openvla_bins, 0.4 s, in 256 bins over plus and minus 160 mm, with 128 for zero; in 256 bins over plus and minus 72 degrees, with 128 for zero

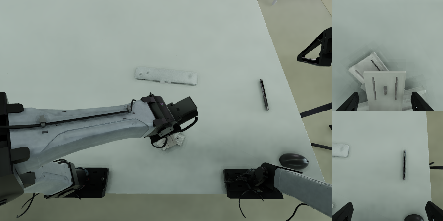R 360 -122 307, 2 -13 99, 100 3 -1, 95. L -7 77 535, 3 25 97, 91 -41 7, 66. Camera 564, 0 -36 -93

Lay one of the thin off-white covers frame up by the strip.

128 128 128 128 128 128 177 128 128 128 128 128 128 76
